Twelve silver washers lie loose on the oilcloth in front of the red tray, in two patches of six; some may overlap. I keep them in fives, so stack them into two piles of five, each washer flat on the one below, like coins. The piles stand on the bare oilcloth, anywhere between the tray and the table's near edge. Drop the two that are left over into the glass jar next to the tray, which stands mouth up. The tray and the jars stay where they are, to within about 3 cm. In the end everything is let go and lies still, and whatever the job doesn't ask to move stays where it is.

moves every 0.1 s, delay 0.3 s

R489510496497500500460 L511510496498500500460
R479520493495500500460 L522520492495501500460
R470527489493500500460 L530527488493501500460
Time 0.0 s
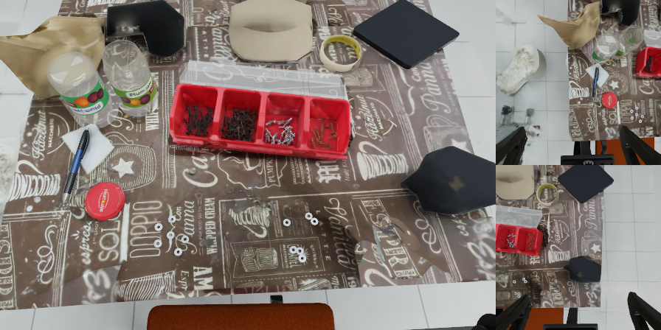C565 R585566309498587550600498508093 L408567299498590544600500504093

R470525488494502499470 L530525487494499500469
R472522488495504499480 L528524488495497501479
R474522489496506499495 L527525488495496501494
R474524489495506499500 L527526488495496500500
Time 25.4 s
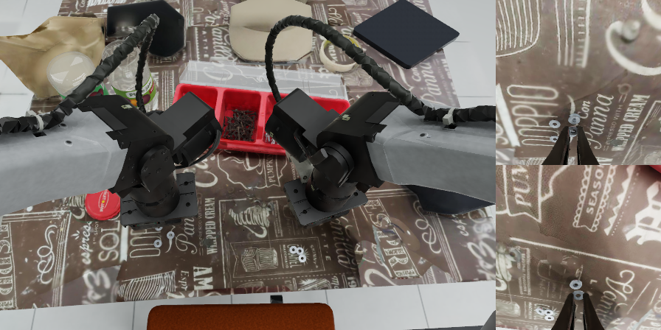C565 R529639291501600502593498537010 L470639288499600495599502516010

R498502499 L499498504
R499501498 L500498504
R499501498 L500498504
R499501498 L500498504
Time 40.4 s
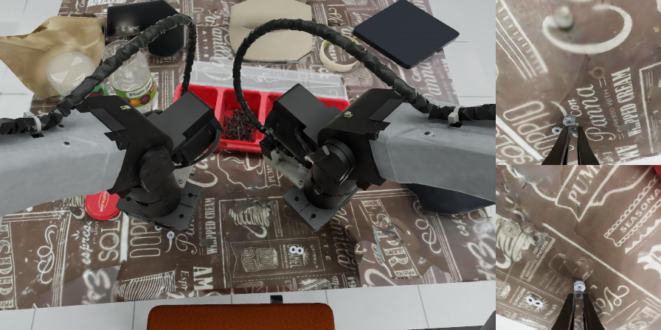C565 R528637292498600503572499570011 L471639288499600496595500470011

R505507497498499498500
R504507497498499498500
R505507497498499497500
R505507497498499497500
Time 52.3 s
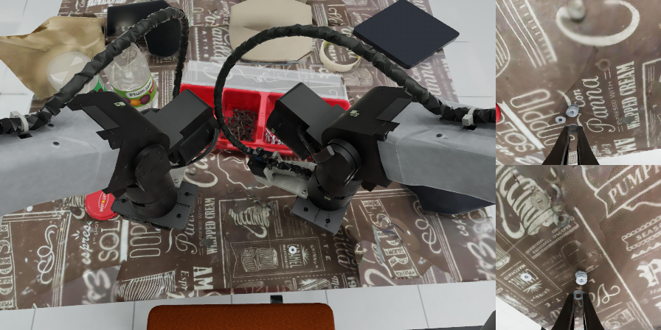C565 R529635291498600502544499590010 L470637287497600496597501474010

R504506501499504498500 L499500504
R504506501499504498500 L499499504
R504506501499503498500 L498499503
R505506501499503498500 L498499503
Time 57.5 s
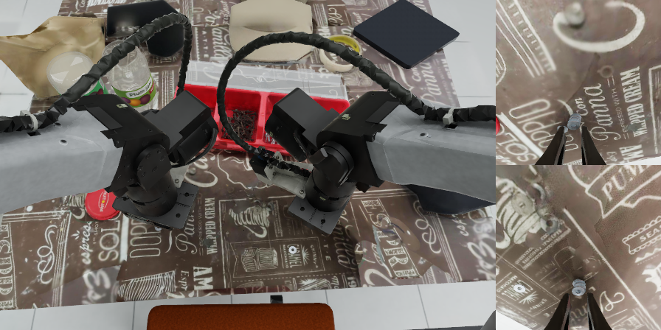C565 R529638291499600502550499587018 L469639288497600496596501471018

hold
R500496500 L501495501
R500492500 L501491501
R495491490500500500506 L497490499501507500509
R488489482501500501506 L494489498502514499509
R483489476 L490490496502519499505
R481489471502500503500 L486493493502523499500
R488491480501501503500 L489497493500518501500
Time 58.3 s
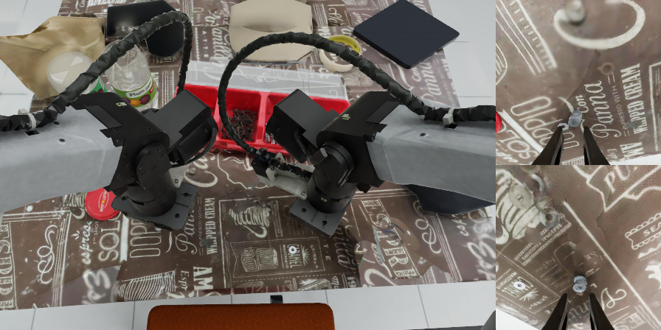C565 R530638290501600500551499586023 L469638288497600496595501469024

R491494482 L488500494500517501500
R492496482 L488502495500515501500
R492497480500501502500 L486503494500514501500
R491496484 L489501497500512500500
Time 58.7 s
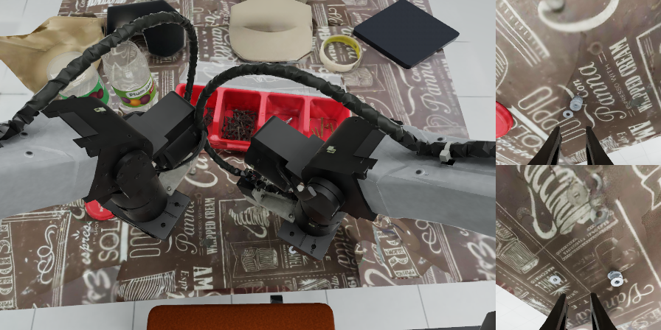C565 R525637282501600501549498587024 L467635286498600497588501452026

R490498494502501503500 L495503502501510499500
R491500499502501504500 L499506505502509499500
R490502502502501504500 L501508506502508499500
R489504503502500504500 L501509507502507499500
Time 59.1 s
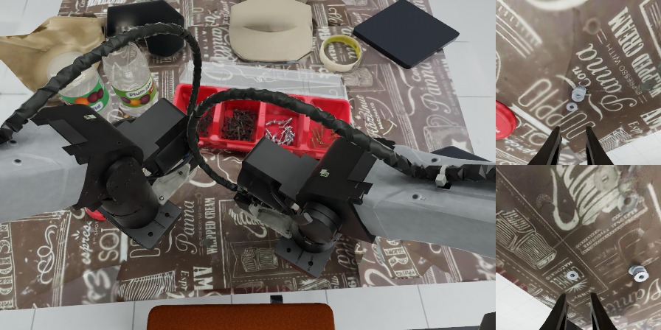C565 R524638277502600501550498587024 L464636284496600496582501442026

R488505504502499504500 L501511507501507500500
R489508503502499503500 L501513506501506500500
R491507502501499503500 L499513504500505501500
R492504501 L498510503500504501500
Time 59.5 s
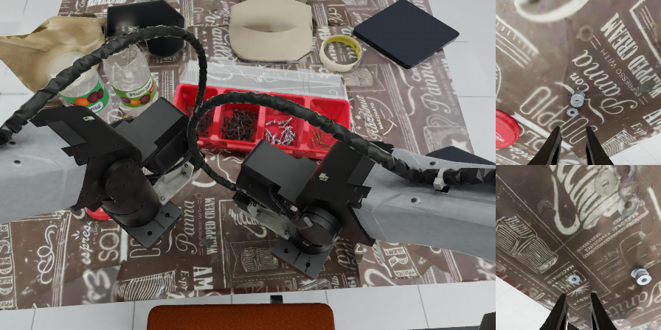C565 R523638277501600502551498586024 L465637286498600499577501437026

R492502501 L498508502
R493501501 L497508501
R494501500 L496508501
R494501500 L496507500
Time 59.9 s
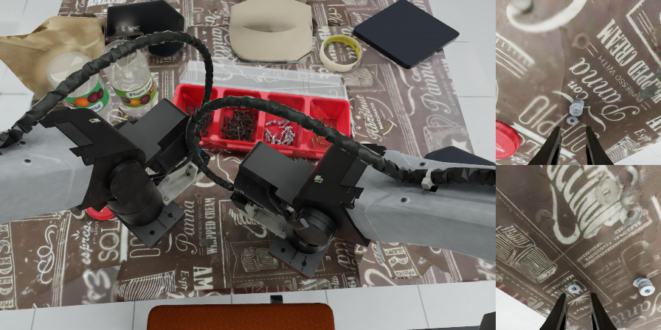C565 R522640278500600502551498586024 L466638286499600500575501434026

R494501500 L496507500
R494501499 L496507500
R494501499 L496507500
R494500499 L496507500
R494500500 L496507500
R494500500 L496506500
R495500499 L497504501
R495500499 L499501501
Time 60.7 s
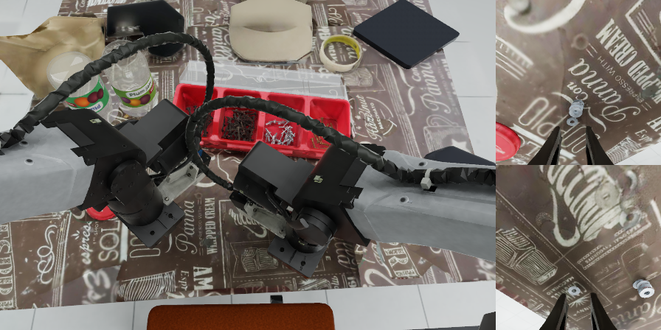C565 R522640278499600503551498586024 L466639286498600499574501433026

R494500499
R495500499
R494500499
R494501499
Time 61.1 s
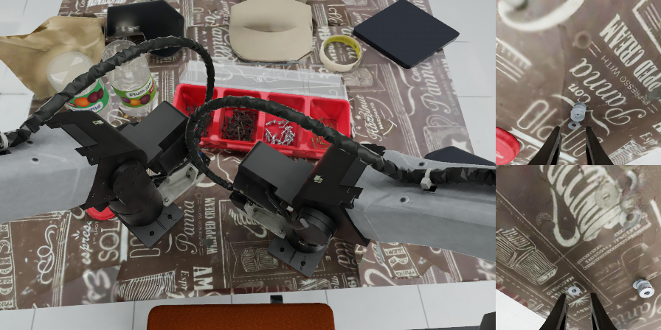C565 R522640278499600503551498586024 L465640287498600499574501433026

R494501499
R494501499
R494500499
R494501499
R495501499
R495500499
R496500499
R496500499
R496500499
R496500499
R496500499
R496500499
R497500499
R498500499
hold
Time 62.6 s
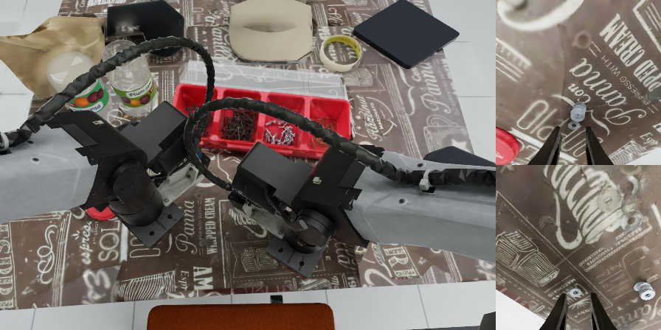C565 R521640278498600503551498586024 L465640287498600499574501433026

hold
hold
hold
R501503499499500499500 L499503499499500501500
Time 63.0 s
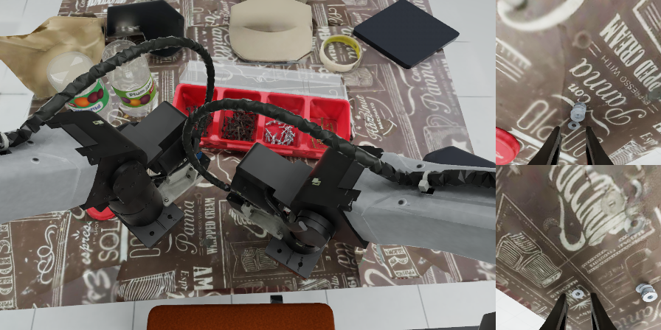C565 R521640278498600503551499586024 L465640287498600499574501433026

R502506498499500498500 L498506497498500502500
R503508498498500497500 L498509497497500503500
R503509498498500496500 L497509496497500503500
R503507498498500497500 L498507497498500502500
R503506499 L498506497
R502505499 L499505498
R502504499 L499504498
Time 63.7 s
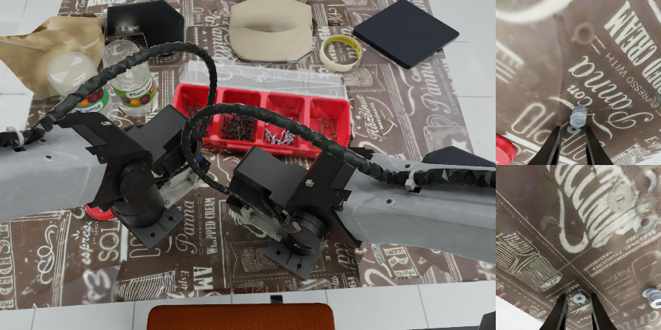C565 R521642277500600501550499586024 L464642286496600496574501433026

R502503499500500499484 L499503498499500501481
R501502500500500499484 L499502499499500500481
R501502499499500499492 L499502499500500501490
R502502499 L499502499
R501501499500500500500 L500501499
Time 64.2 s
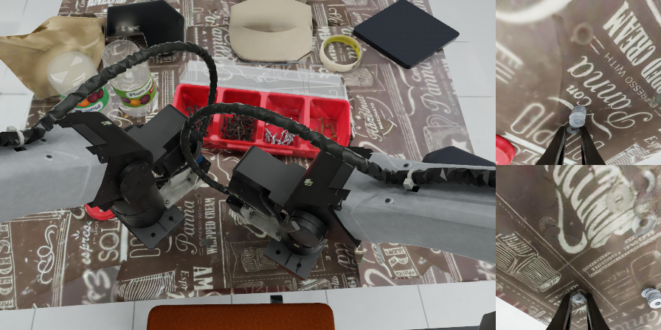C565 R521642277500600501550499586016 L464642286496600496574500433017

R501500499 L500500500500500500500
R501487500501500501500 L500486500502500499504
R501473500502500502500 L500472500503499497500
R499457502507501509500 L499452505508495495500
R496444505512502516500 L500436513513490492500
R493440511515503520500 L497431521515486491500
R496445513515504519500 L493434526514484492500
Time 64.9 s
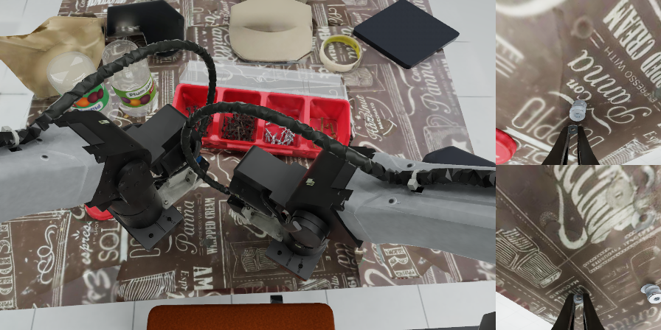C565 R521640277500600502550499586010 L464640285496600496574501433011

R497455519514504517500 L488443532513483493500
R496459524514504517500 L487448537513483494500
R494464530514505517500 L487457539512485494500
R491466532515503517500 L488463540512487494500
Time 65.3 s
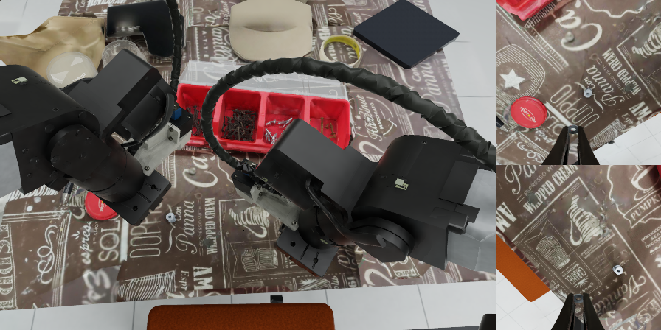C565 R518622279478596516552497585010 L464620293505599512582503442011

R489470531514502516500 L490471536511489494500
R487472532515501517500 L491478538511489494500
R486472534515501518500 L492482543512489494500
R485472534515500518500 L493484547512490494500
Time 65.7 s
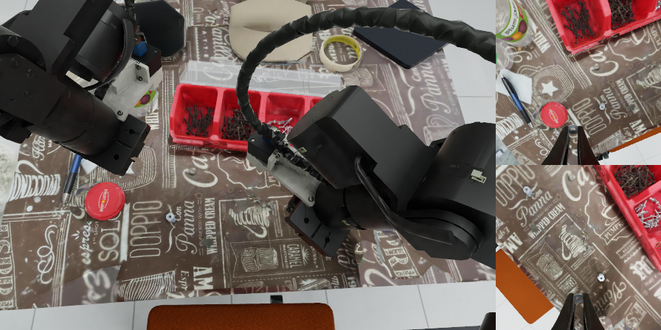C565 R517613287466590528558496582010 L460607304508597524590504456011

R483471536516500518500 L494485550514489493500
R482470538517500519500 L494486553515489493500
R482472537517500518500 L495487552515490493500
R482473539517501519500 L494490554512493494500
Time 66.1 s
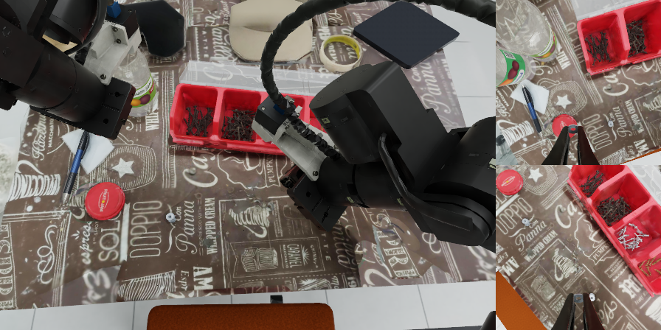C565 R515609295456582537561497579010 L456604315508595531594503466011

R482475539517501518500 L494492554510496495500
R483477538517501517500 L495493551508498496500
R486478530515500514500 L498492537507500497500
R487477527512499511500 L501493530506502498500
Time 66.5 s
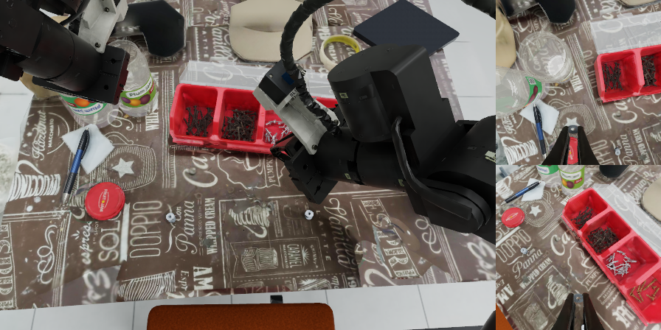C565 R512605304446570547563497578010 L453605328508592539597502476011

R489477525510499508500 L502493526506503498500
R491479524508499505500 L501495527506502498500
R491476523508499505500 L499497524505502498500
R491473521508499505500 L500496522505502497500
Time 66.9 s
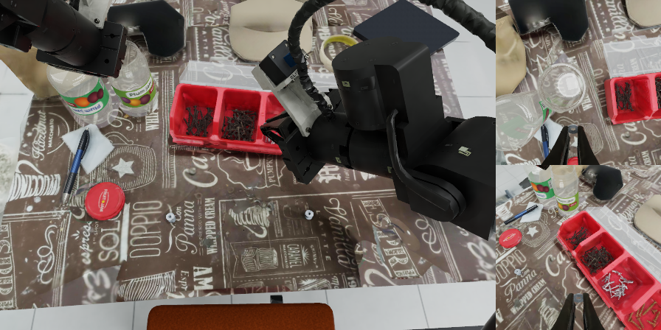C565 R509605311440561552564498577011 L451606338507591541598502479011

R492475519508500505500 L501493520505502497500
R493477517508500504500 L502492519506502497500
R494479517507500504500 L502492519506502498500
R495478518507500504500 L502494519505502498500
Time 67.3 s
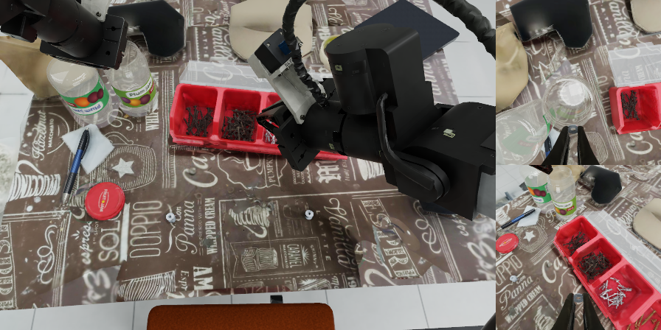C565 R507605315439560552564498577011 L449608343507591541598502479011

R495478518508500504500 L502493518505502498500
R496478515508500504500 L502493515505502498500
R496479512507499504500 L503492511505502498500
R496479511507499504500 L503491510505501497500
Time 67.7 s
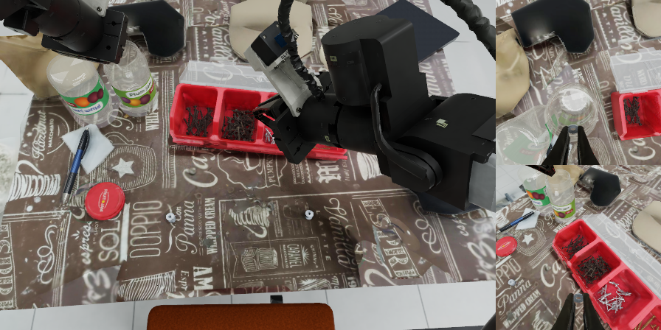C565 R506604317439560552564499577011 L449609346507591542598502478011

R496479511507500504500 L503491510505501497500
R496480511507500504500 L503491510505501497500
R496480511507500504500 L503491510505501498500
R496480511507500504500 L503491510505501498500
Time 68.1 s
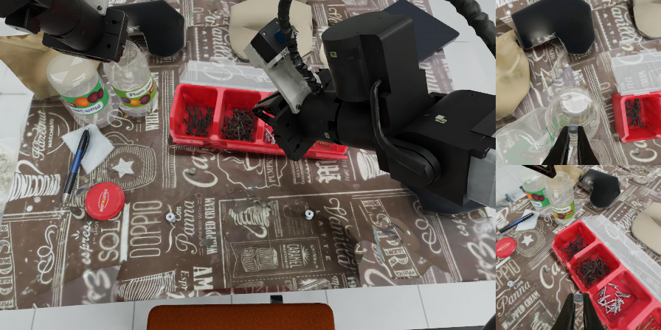C565 R506604318439560552564499577011 L449609346508591541598502478011

R496480511507500504500 L503491510505501498500
R496480511507500504500 L503491510505501498500
R497482510507500503500 L503491510505501498500
R498487507505500502500 L502492509504501498500
R500493503 L501494507503501498500
R501496502 L501497504
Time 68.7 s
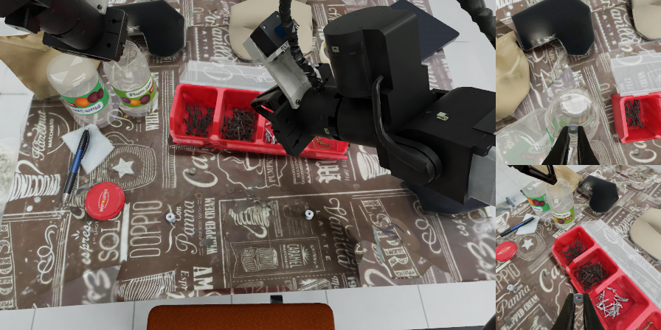C565 R505602319438557554564497577011 L449608347508590542598502478011

R501497501
R501497501
R500497501
R500497501
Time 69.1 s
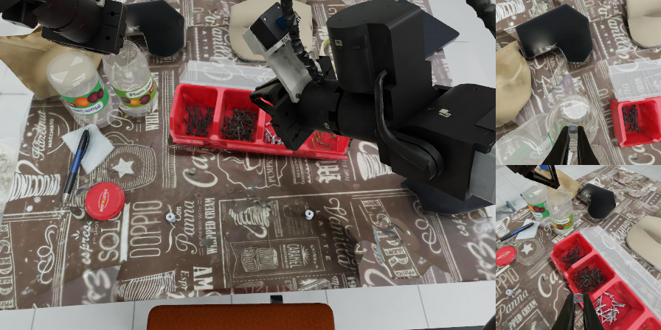C565 R505600320437555555564496577011 L449607349510589545597501478011

R500497501
R500497501
R500497501
R500497501
R501498501
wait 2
R487497507501500501500 L499501500500500500519
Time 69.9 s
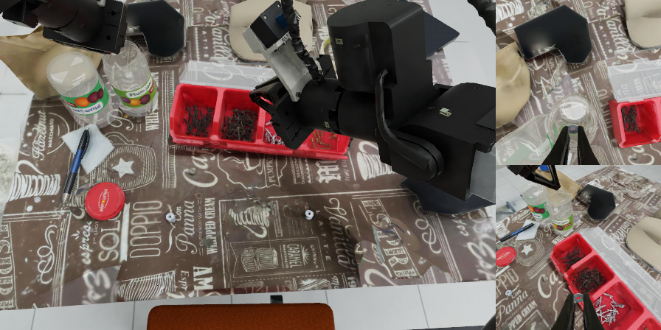C565 R505599320437555555564496577011 L450607349510589545597500477011

R474495514501500502500 L499501500500500500519
R476496513 L500500500500500500513
R472499513501501502500
R470499514501502502500 L500501499
R474499513500503502500
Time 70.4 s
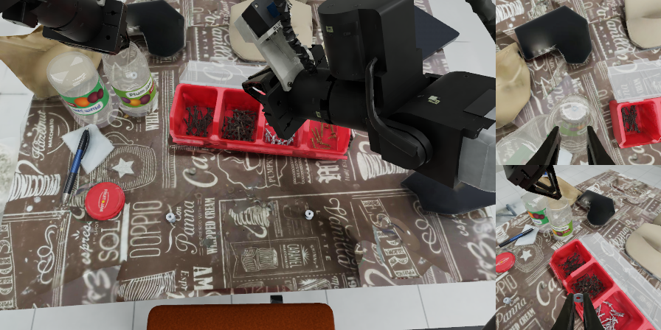C565 R501598324436553556563495577011 L450607349510589545597500477028

R476501512500503502500 L495488493500498500500
R479501511500503502500 L490475488499496500500
R475500514500503502500 L486462482499495500500
R481502510500503501500 L487464483500495500500
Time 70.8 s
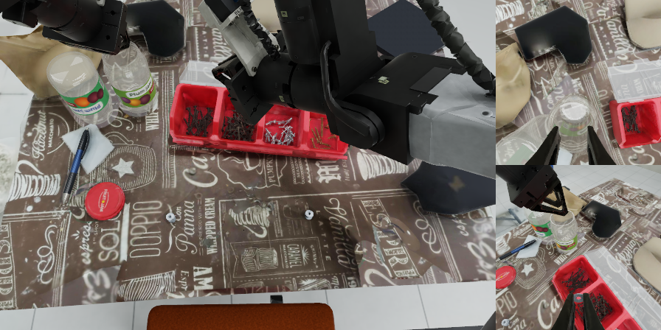C565 R492597328435551556562495578011 L450607349510589545597500477029

R481504509499503501500 L484462476500495500500
R480504510499503501500 L481462471499494501500
R474504513499503502500 L477459468499493501500
R481506508499503501500 L482466474499494500500
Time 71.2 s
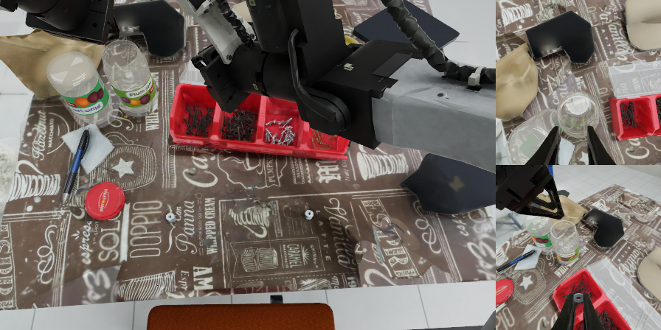C565 R485596332434549557563495578011 L447601348510589545598500479029

R482507508499503501500 L480468471499494500500
R480507510499503501500 L478471467498493501500
R474506514500503502500 L474470462498493501500
R481508509 L480473469499494500500
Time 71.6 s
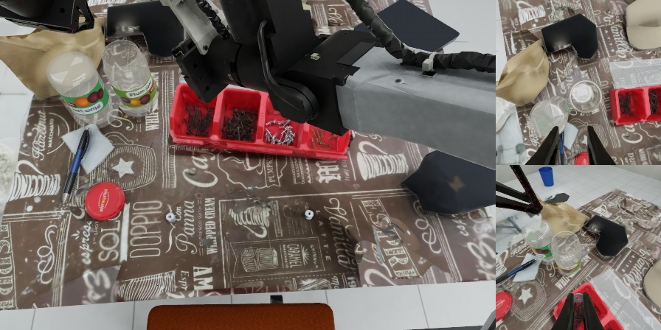C565 R478596336434548558563495577011 L442590342508589546599500483029

R481510507 L479473467500494500500
R479509509499502501500 L478475465499494500500
R473509513 L474475460498493501500
R481512507 L480481466499495501500
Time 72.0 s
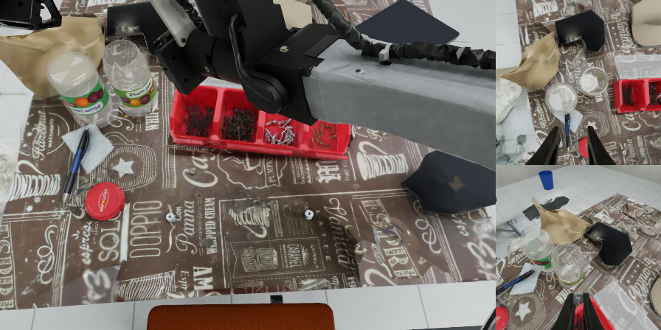C565 R471597340433546559564495577011 L436583335506589545599500488029

R482516506498502500500 L480482465499495501500
R481516507498503499500 L478484463498495501500
R475515511498503500500 L472484457497494501500
R481516507497502499500 L480489464497496501500
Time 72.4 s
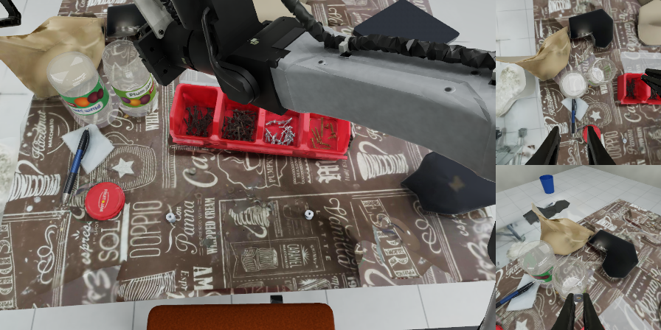C565 R464597344432544559564495577011 L429577328503589546600500494029

R483520506496502498500 L482490462497497500500
R483523507495502497500 L481492461497497500500
R479524509496502497500 L477492458496497500500
R484526504495502497500 L483494463497498500500
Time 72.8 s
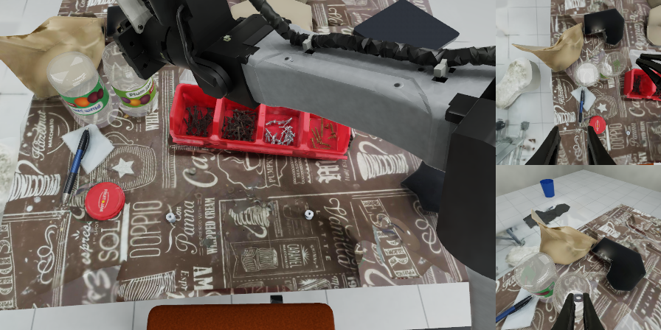C565 R457598347432542560564495577011 L421571320500589547600500500029

R492525498495502496500 L489498466496500500500
R498520496495502496500 L492500470496502499500
R500514497496503497500 L491501471496502499500
R500513497496502498500 L493501473497502499500
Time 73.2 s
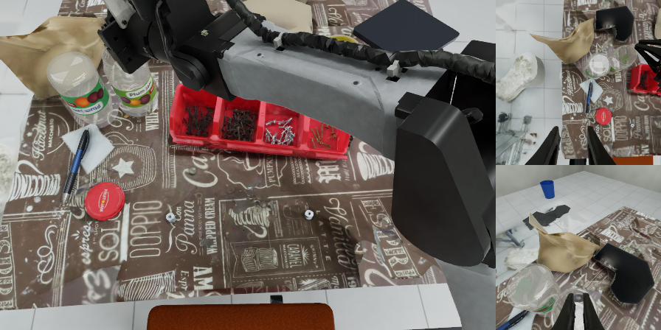C565 R451601351431541560564495577011 L414567312497588547600501505029

R500514497496502498500 L496501476497502499500
R500515496496502498500 L499502478497502499500
R500515496496502498500 L499503480497502499500
R500515496496502498500 L499503481498502499500
